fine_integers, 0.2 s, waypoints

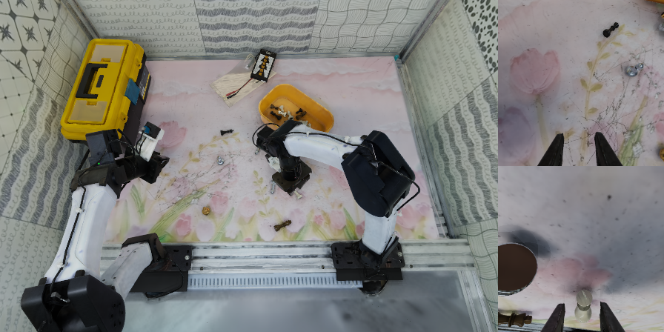R 199 -108 25, -28 -20 -94, 58 -81 0, 30. L 267 285 130, 54 -32 -77, -50 -86 1, 27. Camera -36 24 838, 36 1 -93, -1 -100 -2
19852,-10818,2508,28524,9148,-5061,3010,26733,28519,13020,27025,-7246,9580,2683

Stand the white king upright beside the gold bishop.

19900,-10873,1715,28497,9074,-5178,2916,26753,28518,13029,27034,-7245,9582,2692
